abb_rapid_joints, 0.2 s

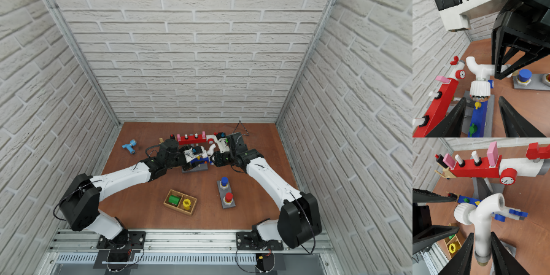R joints 24 78 61 -33 -20 10, 317 -108 187, 42 56 -71, 44 -82 -38, 26. L joints -41 90 58 4 15 32, 323 -34 197, 48 -76 -44, -87 -33 -37, 52. Camera -140 -73 889, 64 1 -77, 1 -100 0
T_ROB_R: MoveAbsJ [23.7,77.9,61.4,-33.2,-19.7,10.1], vmax, fine, tool0;
T_ROB_R: g_MoveTo 25.9;
T_ROB_L: MoveAbsJ [-40.8,89.8,57.9,4.1,14.8,32.1], vmax, fine, tool0;
T_ROB_L: g_MoveTo 52.5;

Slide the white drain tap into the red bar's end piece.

T_ROB_R: MoveAbsJ [23.6,77.8,61.1,-32.6,-20.6,10.1], vmax, fine, tool0;
T_ROB_R: g_MoveTo 0.0;
T_ROB_L: MoveAbsJ [-32.8,82.1,53.8,0.6,31.1,44.0], vmax, fine, tool0;
T_ROB_L: g_MoveTo 53.5;
